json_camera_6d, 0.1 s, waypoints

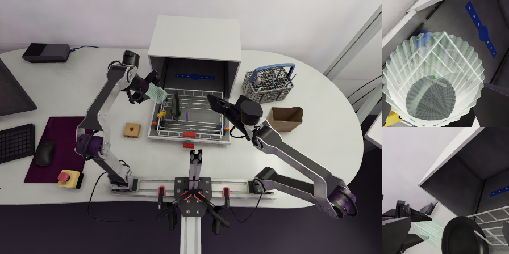R 97 -107 769, -55 -60 58, 64 13 75, 85. L -165 -159 884, 36 8 93, 69 -69 -21, 65. Camera 920, 1 -48 -88
{"right": {"position": [0.097, -0.107, 0.769], "rotation": [0.529, -0.787, -0.318, 0.645, 0.129, 0.753], "gripper": 0.085}, "left": {"position": [-0.165, -0.159, 0.884], "rotation": [-0.626, -0.716, 0.310, 0.690, -0.693, -0.208], "gripper": 0.065}}

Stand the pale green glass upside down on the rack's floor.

{"right": {"position": [0.054, -0.117, 0.742], "rotation": [0.589, -0.789, -0.178, 0.449, 0.136, 0.883], "gripper": 0.086}, "left": {"position": [-0.130, -0.168, 0.841], "rotation": [-0.581, -0.670, 0.462, 0.570, -0.740, -0.356], "gripper": 0.025}}
